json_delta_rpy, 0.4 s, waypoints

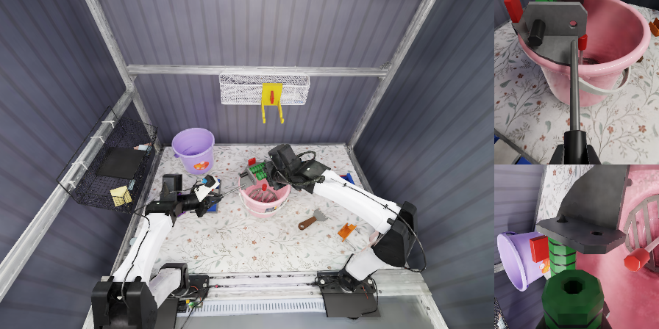R 339 -21 257, 62 34 -71, -61 -36 -71, 30. L 259 172 208, 42 -76 -49, -87 -49 0, 16. Camera -141 71 878, 64 -2 -76, -2 -100 1

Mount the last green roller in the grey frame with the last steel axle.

{"right": {"position": {"x": 1.7, "y": 1.4, "z": -2.1}, "rotation": {"roll": 0.0, "pitch": 0.0, "yaw": -1.5}, "grip": 0.00}, "left": {"position": {"x": 6.6, "y": -3.2, "z": 1.2}, "rotation": {"roll": 0.0, "pitch": 0.0, "yaw": -0.9}, "grip": 0.00}}
